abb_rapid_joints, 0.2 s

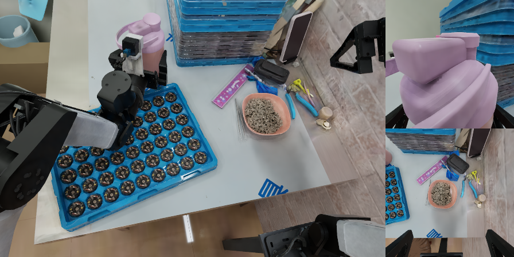R joints -12 76 98 -84 -5 -11, 272 -352 309, 47 0 -88, -1 -100 0, 95. L joints -35 140 73 70 -12 0, 523 -13 107, 92 -39 7, -39 -92 1, 95. Camera 65 6 566, 42 -18 -89, -20 -97 10
T_ROB_R: MoveAbsJ [-12.4,76.1,97.8,-84.3,-5.4,-10.6], vmax, fine, tool0;
T_ROB_R: g_MoveTo 94.6;
T_ROB_L: MoveAbsJ [-34.8,139.9,73.3,70.3,-12.0,0.2], vmax, fine, tool0;
T_ROB_L: g_MoveTo 94.6;

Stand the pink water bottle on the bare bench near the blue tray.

T_ROB_L: MoveAbsJ [-34.9,140.2,73.6,67.7,-11.0,0.1], vmax, fine, tool0;
